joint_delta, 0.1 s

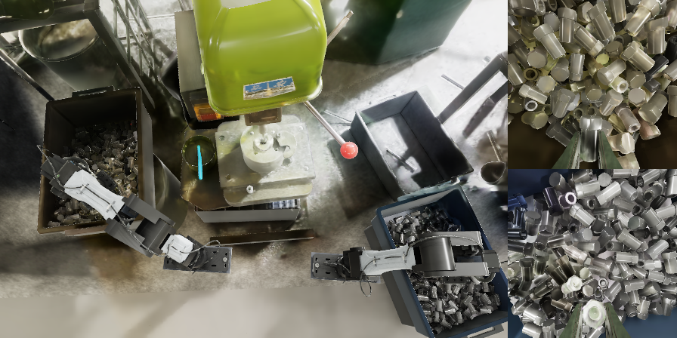R joints -85 113 47 -7 3 2, 21 -575 -62, -2 -29 -96, -100 -4 4, 22. L joints 62 95 77 -67 6 14, 163 500 129, 14 3 -99, 73 -67 8, 17. Camera -93 14 1183, 32 5 -95, 6 -100 -3

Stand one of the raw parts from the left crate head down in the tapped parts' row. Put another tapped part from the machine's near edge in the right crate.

R500572477565477491494 L500500500500500500495
